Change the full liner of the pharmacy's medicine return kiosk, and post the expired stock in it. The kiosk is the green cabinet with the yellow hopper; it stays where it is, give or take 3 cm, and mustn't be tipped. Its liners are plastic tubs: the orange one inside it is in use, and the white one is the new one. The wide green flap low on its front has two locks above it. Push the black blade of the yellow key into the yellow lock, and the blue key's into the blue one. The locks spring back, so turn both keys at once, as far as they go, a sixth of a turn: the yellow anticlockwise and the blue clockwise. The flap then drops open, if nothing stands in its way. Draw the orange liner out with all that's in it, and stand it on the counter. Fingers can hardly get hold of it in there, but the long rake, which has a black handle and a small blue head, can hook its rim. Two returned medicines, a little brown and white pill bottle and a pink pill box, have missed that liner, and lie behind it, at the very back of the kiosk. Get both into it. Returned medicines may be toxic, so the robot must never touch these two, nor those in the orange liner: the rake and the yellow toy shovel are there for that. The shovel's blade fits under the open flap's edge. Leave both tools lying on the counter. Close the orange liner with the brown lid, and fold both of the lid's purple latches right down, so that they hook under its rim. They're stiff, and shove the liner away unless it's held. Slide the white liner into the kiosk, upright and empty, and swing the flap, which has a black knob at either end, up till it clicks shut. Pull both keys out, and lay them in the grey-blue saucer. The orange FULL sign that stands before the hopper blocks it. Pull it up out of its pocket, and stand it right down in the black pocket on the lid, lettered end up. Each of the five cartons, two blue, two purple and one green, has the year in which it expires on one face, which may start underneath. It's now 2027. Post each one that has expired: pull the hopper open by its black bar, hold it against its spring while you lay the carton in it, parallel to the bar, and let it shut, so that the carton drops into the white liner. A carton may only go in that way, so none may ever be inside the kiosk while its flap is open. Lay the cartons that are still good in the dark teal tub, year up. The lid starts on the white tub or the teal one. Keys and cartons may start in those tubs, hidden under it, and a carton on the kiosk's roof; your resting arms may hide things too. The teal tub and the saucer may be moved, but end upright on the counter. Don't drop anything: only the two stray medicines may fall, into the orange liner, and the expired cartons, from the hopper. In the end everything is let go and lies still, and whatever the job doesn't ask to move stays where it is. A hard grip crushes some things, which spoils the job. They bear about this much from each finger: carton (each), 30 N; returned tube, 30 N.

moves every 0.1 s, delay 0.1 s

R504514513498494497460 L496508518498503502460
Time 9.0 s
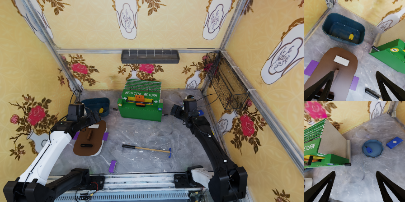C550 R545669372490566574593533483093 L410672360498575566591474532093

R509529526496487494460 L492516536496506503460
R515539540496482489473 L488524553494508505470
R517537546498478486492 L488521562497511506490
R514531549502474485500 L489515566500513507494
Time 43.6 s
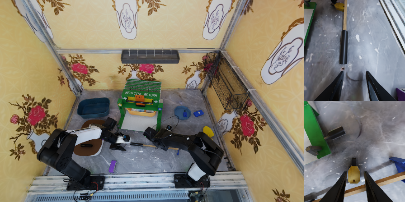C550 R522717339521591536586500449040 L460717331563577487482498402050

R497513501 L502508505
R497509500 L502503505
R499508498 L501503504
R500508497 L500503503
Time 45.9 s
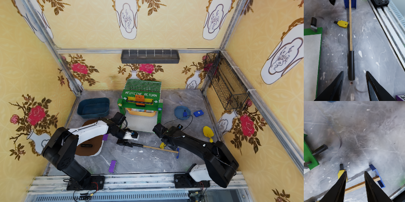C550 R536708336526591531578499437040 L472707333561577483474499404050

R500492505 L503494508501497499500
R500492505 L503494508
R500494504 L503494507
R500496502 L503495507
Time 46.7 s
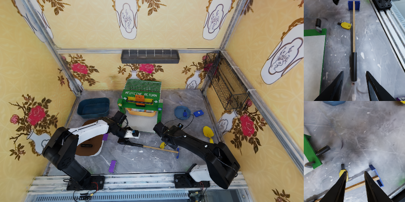C550 R536706337525591533578501438040 L474705335562577485477500403050

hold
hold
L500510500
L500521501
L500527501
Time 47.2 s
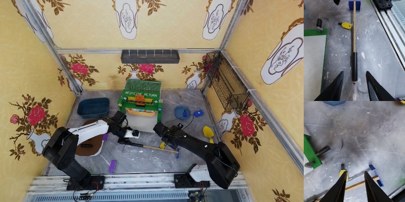C550 R536706337525591533578501438040 L474706336562577486477501403050

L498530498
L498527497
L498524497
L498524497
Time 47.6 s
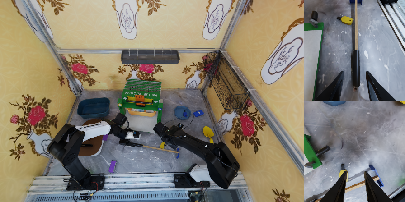C550 R536706337525591533578501438040 L474713337562577485477500403050

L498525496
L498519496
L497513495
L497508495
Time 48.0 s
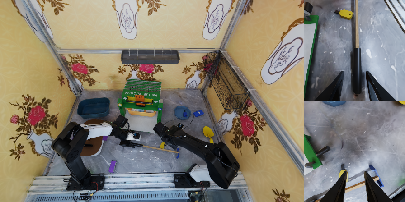C550 R536706338526591533578501438040 L474718337562577486477501403050

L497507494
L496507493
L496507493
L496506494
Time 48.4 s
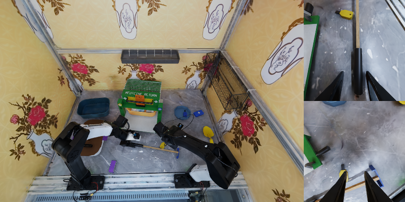C550 R536706338526591533578501438040 L474719337563577486477501403050

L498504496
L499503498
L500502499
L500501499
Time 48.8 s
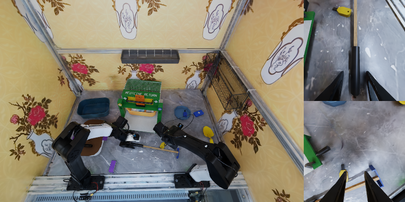C550 R536706338526591533578501438040 L474720336562577485477500403050

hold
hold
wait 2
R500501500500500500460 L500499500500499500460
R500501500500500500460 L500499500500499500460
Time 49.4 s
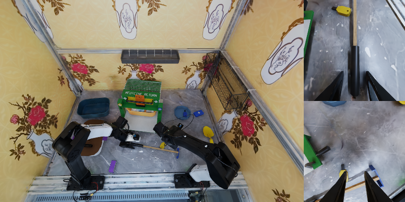C550 R536706338526591533578501438029 L473720336562577485477500403041

R500501500500500500483 L500499500500499500468
L500499500500499500483
L500499500500500500483
L500499500500500500483
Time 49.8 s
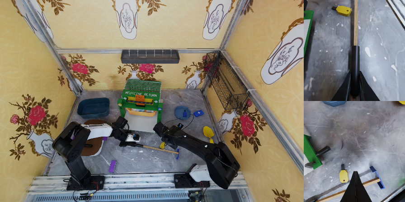C550 R536706338526591533578501438000 L473720336562577485477500403018

R501487500
R501474500
R501472514500497500500
R504477526499494501500
R513493544499489500500
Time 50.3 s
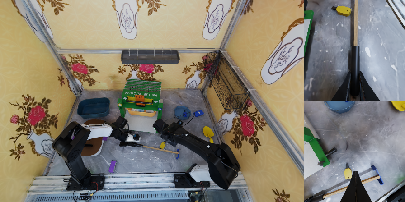C550 R535699341524590535578504438000 L473720336562577485477500403018

R515506557499484500500
R514516563499479500500
R511516566500476501500
R508514568501474502500 L500475500
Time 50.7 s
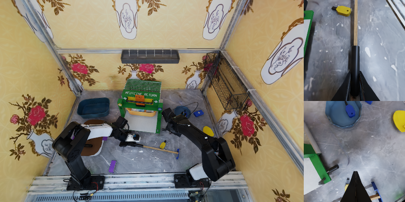C550 R544701357524591534582499443000 L473720336562577485477500403018

R508512569501474503500 L500452499
R508512570501474503500 L501434501502498499490
R508513571502475503500 L503425503504496496490
R508513571503475503500 L494445489501486499490
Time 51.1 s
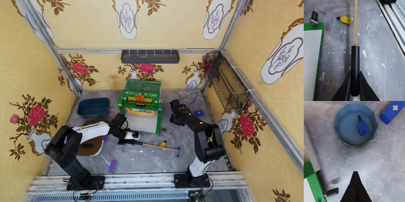C550 R551707377518592536591498459000 L473708336562577487478502402018

R508513570503475503500 L484466474497476502490
R510507566503477503500 L478480468495469504490
R511501562504478502500 L478484469494465504490
R504498541503483502500 L480484478495462504490
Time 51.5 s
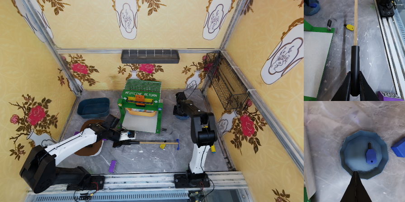C550 R557711398511591539597498476000 L468695328563578502498503400018

R498500520502488502500 L478485480496459504490
R492503504500491503500 L480487483496458503490
R492505501499494503500 L481487486497457503490
R492505501499495503500 L488483492498456500490
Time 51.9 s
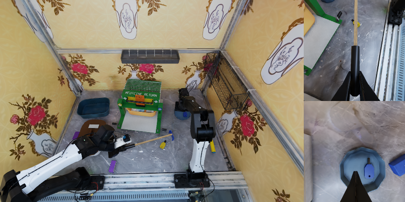C550 R559709405509590542599497485000 L463690318556580520531502405018

R493505501499496503500 L493478496499456498490
R494504501499497503500 L498482498498456498490
R496504501 L503483501499455499490
R497502501 L507486502499455499490
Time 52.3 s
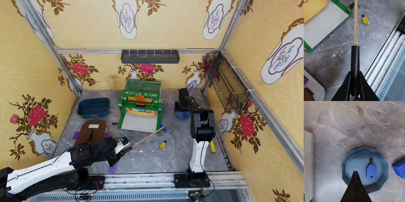C550 R558711405505591542599499488000 L462688311544584533560499420018

R499499502 L509488501499456498490
R500498502 L509489501500456498490
R501498502 L509488501501456498490
L512490502502457497490
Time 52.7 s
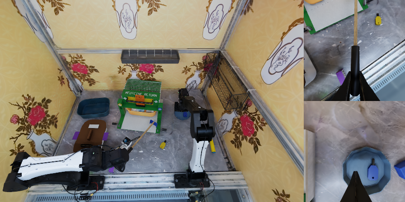C550 R557711406504591542599501489000 L466689307525588540584500447018

L513494502503458498490
L506495505505469498490
L502492507506480497490
L497490509507489497490
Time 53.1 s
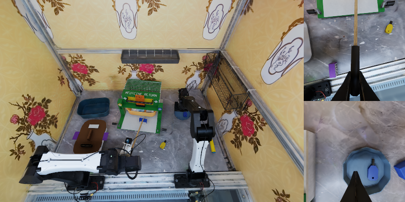C550 R557711406504591542599501489000 L470690306510589544598500478018

L499489508507494498490
L501489508507497499490
L502489507507498499490
L502490506506499499490
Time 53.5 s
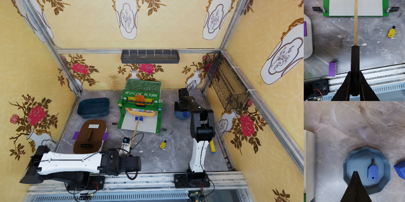C550 R557711406504591542599501489000 L469689306508588546599499485018

L502493505504500500490
L500497503
hold
hold
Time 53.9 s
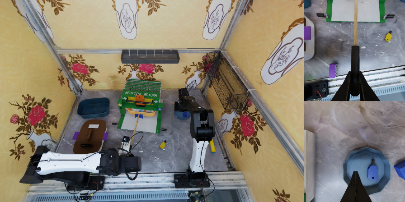C550 R557711406504591542599501489000 L470687308509586550599498486018

hold
hold
R490497481503504499540
R479493463506507498540
R471491444507511497537
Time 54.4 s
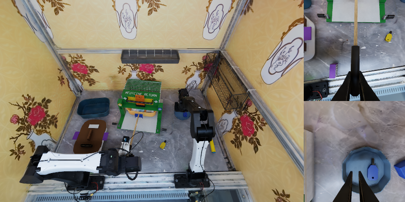C550 R557713403506591540599499488026 L469687308508586550599499486018

R464479444511513498514
R467474451515515499507
R473480450514518500500
R476487445511519499500
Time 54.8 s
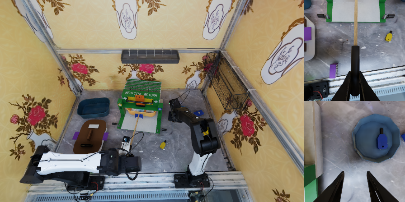C550 R545711382512589543598496481051 L469687308508586550599499485018

R477491440509519499500
R479492436507519498500
R482494433506520498500
R484494432505521497500
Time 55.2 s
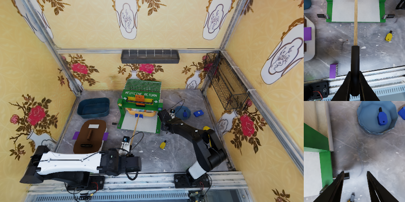C550 R532709363517586548596497471051 L469687308508586550599499485018

R487495432505521497500
R485496439506522499500
R482495447507522501500
R492494468507519501500
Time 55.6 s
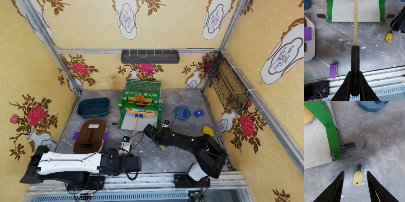C550 R521708343523585548592497460051 L469687308508586550599499485018

R502494486506515500500
R514495496504511498500
R515495499503507497500
R512496500503504497500
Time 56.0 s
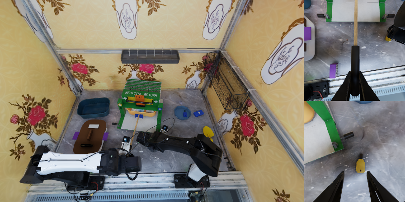C550 R517708337525584548587501451051 L469687308508586550599499485018

R510496500503503497500
R508496500502502498500
R506497500
R504498499
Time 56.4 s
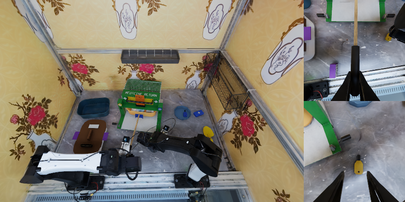C550 R519707337529583548585501448051 L470687308508586550599499485018

R502499499
hold
hold
hold
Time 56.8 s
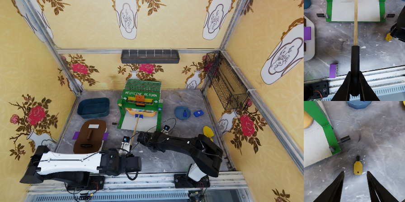C550 R519706337529582549585501448051 L470687308508586550599499485018

hold
hold
hold
hold
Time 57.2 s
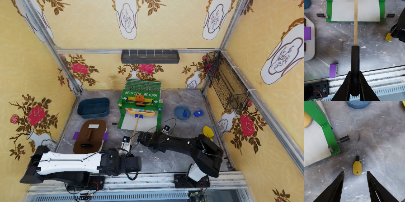C550 R520707337530582549585500448051 L470687308508586550599499485018

hold
R503510500500501500500
R506519499
R506523500
R502522502
R497521504
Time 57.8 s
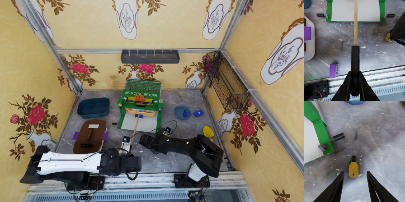C550 R523711336531582548585499447051 L470687308508586550599499485018

R496523504
R497524503
R496523503
R496516503
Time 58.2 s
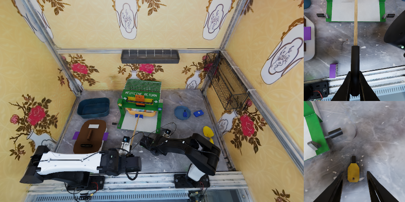C550 R523716336530582548585500447051 L470687308508586550599499485018

R496511503
R497506503
R499505502
R500505501
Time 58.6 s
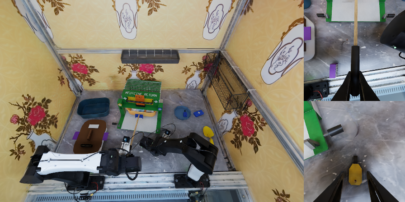C550 R522719337529582549585502447051 L470687308508586550599499485018

R501506500
R501505500
R500503500
hold
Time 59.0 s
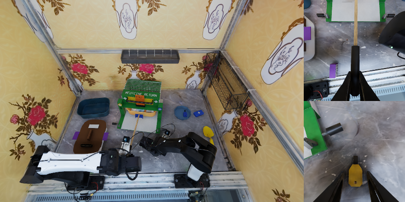C550 R522720337530582549585501447051 L470687308508586550599499485018

hold
hold
hold
R500500500500501500460
R500500500500501500460
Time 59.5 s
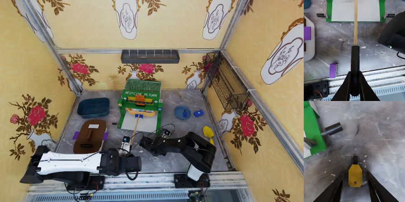C550 R522721337530582548585500447042 L470687308508586550599499485018

R500499500500501500467
R500499500500501500472
R500499500500501500472
R500499500500501500472
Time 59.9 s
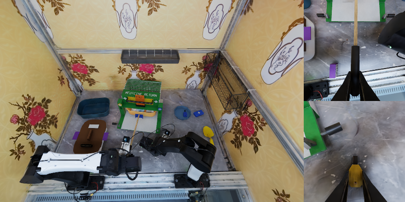C550 R522721337530582548584501447029 L470687308508586550599499485018

R497479502501500502490
R495460503502500503490
R498453518503497506490
R503455530503494507490
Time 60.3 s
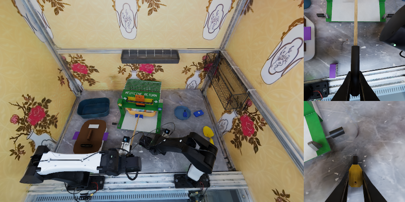C550 R521718337531582548584500446029 L470687308508586550599499485018

R521476544502490503490
R528492552502484499490
R527498561501480498490
R521498567501476498490
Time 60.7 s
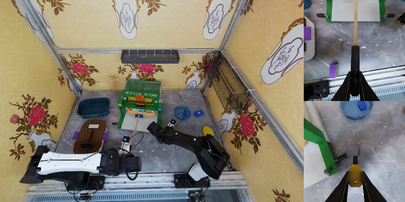C550 R531708352528582550584505446029 L470687308508586550599499485018

R516494570502474500490
R515495571502473500490
R515492572504473501490
R515490574505473501490
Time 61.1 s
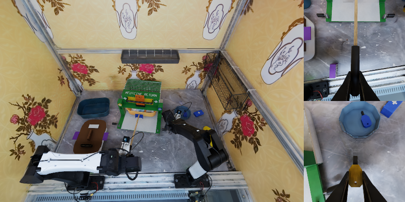C550 R544711370523584549590500456029 L470687308508586550599499485018

R515488575506473501490
R516487576507474500490
R518491569506476499490
R521496562505479499490
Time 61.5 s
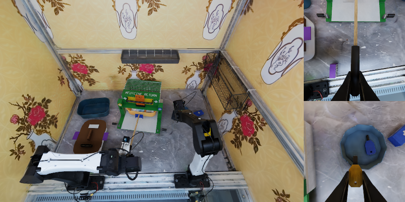C550 R555711391516584551596500471029 L470687308508586550599499485018

R510497541504483499490
R498494525505487500490
R489490514505489501490
R487488513506491502490
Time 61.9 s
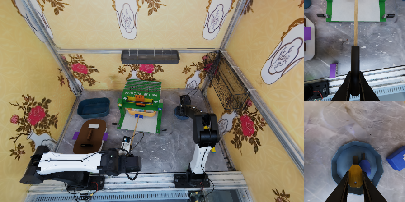C550 R563713400513585551598498480029 L470687308508586550599499485018

R488488512506493502490
R489488512506494502490
R491489512506495501490
R493490510506497501490
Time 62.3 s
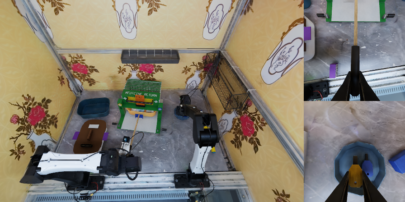C550 R561713401509585553599499484029 L470687308508586550599499485018

R496492507504498501490
R498495503
R500497501
R501497500
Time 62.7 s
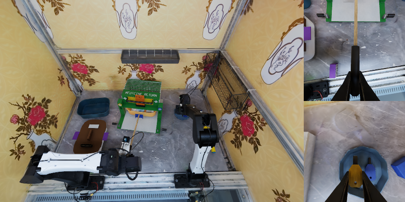C550 R559711403507583556599500487029 L470687308508586550599499485018

R501497500
R501498499
R501498499
R501498499
R501498499
R501498499
R501498499
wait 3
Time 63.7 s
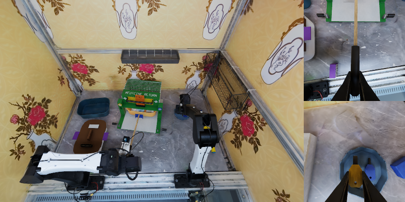C550 R559710404507582557599501487029 L470687308508586550599499485018

R500502499
R500502499
R499512499
R498521499
R498526499
R498530498
R498532499
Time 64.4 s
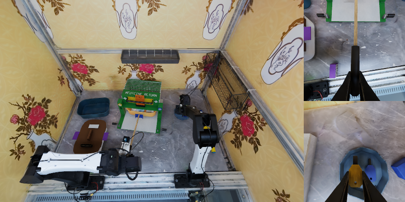C550 R559711404507581558599501487029 L470687308508586550599499485018

R498534498
R499530497497501499490
R499524497497501499490
R499519497
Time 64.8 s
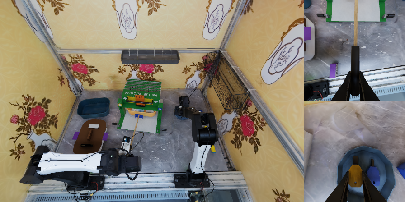C550 R559715404507581558599501488029 L470687308508586550599499485018

R499518497497501500490
R499519496497501500514
R500519495496501500512
R500518495496501500510
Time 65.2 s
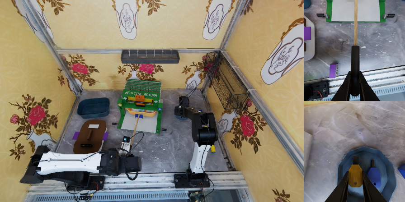C550 R559716405507581559599501488035 L470687308508586550599499485018

R500512496497500500500
R500506498
hold
hold
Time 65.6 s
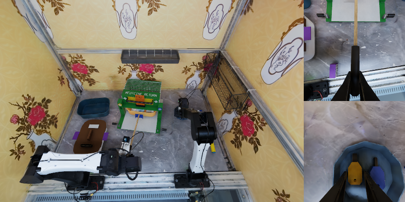C550 R559720403507582556599500487040 L470687308508586550599499485018

hold
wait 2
R500480487500501499500 L495501502
R501459474501501498500 L489501504500499500490
R490446461503499498500 L497501507499499499490
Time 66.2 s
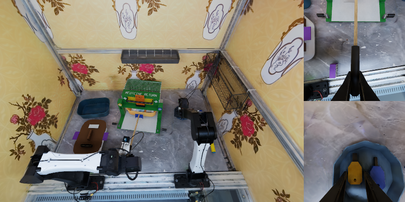C550 R559720402508583555599500487040 L469687308508586550599499485018

R481436458506496499500 L506500510498500498490
R464448461509491501500 L510500512
R455465461510488502500 L511500513499501497490
R449478460509486502500 L510498514499502497490
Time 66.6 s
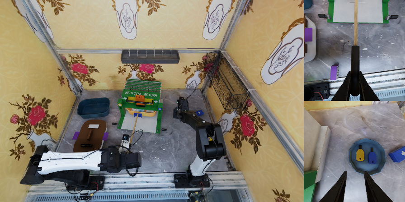C550 R550703390504578562600500494040 L469688311507587550599500487018

R448478463511486502500 L510497514499502497490
R448471468513486503500 L508497514500502499490
R449468469515486504500 L507497513501502500490
R449468469515487504500 L506497509
